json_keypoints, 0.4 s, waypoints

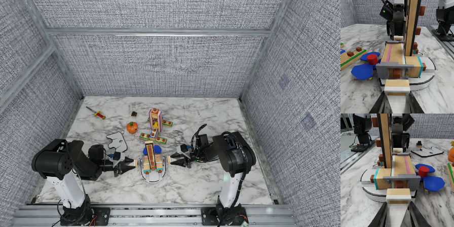R 245 -77 48, -11 98 -19, 99 11 0, 30. L 223 123 45, 13 -97 -18, -99 -13 0, 30. Camera -128 -60 869, 64 -1 -77, 0 -100 1
{"right": {"points": [258.3, -193.9, 70.2, 220.3, -79.5, 47.9, 270.2, -74.0, 47.8]}, "left": {"points": [207.8, 240.4, 66.8, 198.2, 120.1, 44.9, 248.1, 126.7, 44.9]}}

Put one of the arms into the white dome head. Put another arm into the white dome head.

{"right": {"points": [262.5, -189.1, 69.8, 239.7, -73.3, 45.9, 259.6, -71.1, 46.1]}, "left": {"points": [213.6, 229.4, 70.0, 217.5, 111.4, 46.2, 237.4, 113.7, 46.5]}}
